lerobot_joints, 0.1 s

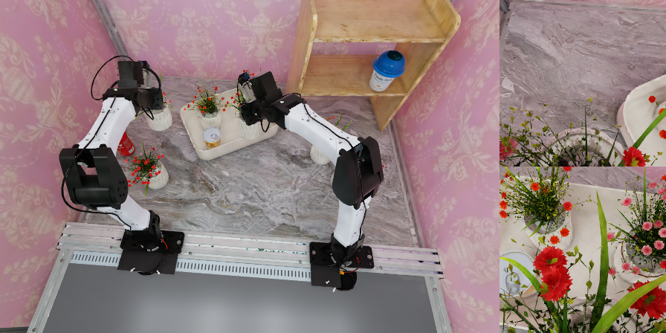R joints 40 107 95 -31 1 0, 410 31 212, 57 45 -69, 63 -78 1, 19. L joints 6 88 75 -33 -1 0, 432 353 208, 69 8 -72, 11 -99 0, 19. Camera -193 -15 902, 49 2 -87, 7 -100 1
{"right_j1.pos": 39.8, "right_j2.pos": 106.9, "right_j3.pos": 95.2, "right_j4.pos": -30.5, "right_j5.pos": 0.9, "right_j6.pos": 0.1, "right_grip.pos": 20, "left_j1.pos": 6.3, "left_j2.pos": 88.1, "left_j3.pos": 75.1, "left_j4.pos": -32.5, "left_j5.pos": -0.5, "left_j6.pos": -0.2, "left_grip.pos": 21}

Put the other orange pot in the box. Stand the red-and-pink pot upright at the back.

{"right_j1.pos": 40.2, "right_j2.pos": 112.2, "right_j3.pos": 105.3, "right_j4.pos": -32.3, "right_j5.pos": 0.9, "right_j6.pos": -0.2, "right_grip.pos": 0, "left_j1.pos": 8.5, "left_j2.pos": 93.4, "left_j3.pos": 82.4, "left_j4.pos": -30.0, "left_j5.pos": -0.8, "left_j6.pos": 0.2, "left_grip.pos": 0}
